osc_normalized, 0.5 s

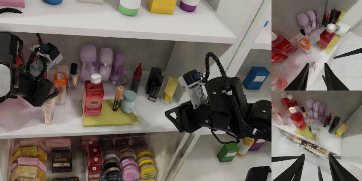R 236 -139 166, 74 32 -59, 41 -91 1, 59. L 341 195 150, 51 -60 -61, -76 -65 1, 38. Camera -250 209 703, 69 -30 -66, -22 -95 21

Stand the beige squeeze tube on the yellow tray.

[0.000, 0.000, 0.000, 0.000, 0.000, 0.000, -0.27, 0.035, 0.005, -0.143, 0.000, 0.006, 0.000, 0.20]
